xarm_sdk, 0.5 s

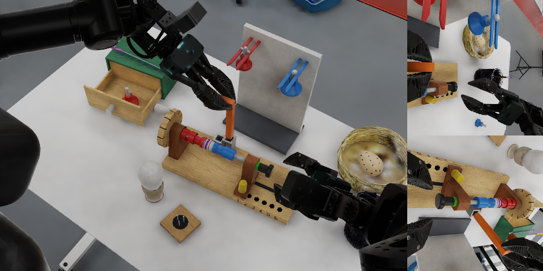R 530 -153 118, 31 74 -59, 81 12 57, 46. L 572 12 190, 11 -80 -60, -99 -14 1, 14. Camera 18 -325 967, 47 34 -81, 59 -81 0
right.set_servo_cartesian([530.4, -153.2, 118.5, 135.8, -34.4, 127.0])
right.set_gripper_position(413)
left.set_servo_cartesian([571.9, 12.0, 189.8, 179.0, -53.4, -81.3])
left.set_gripper_position(127)

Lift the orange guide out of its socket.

right.set_servo_cartesian([530.5, -153.1, 118.6, 135.9, -34.4, 127.0])
right.set_gripper_position(420)
left.set_servo_cartesian([571.0, 11.7, 183.7, 179.0, -53.3, -81.8])
left.set_gripper_position(0)
